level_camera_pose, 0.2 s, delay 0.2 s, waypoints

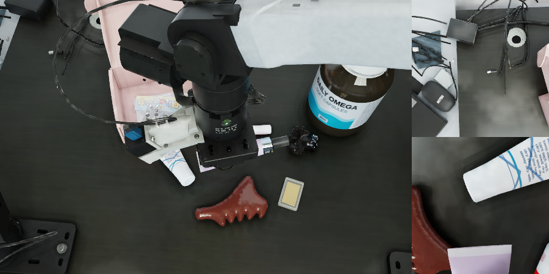R 21 490 229, 5 100 -4, -18 5 98, 29. L -298 258 400, 5 89 46, 100 -1 -9, 92. Camera 556, 0 89 46, 100 0 0
R505623307505600496482505598029 L426565350505589546600499491092

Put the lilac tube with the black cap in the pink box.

R490611323494600496480503598000
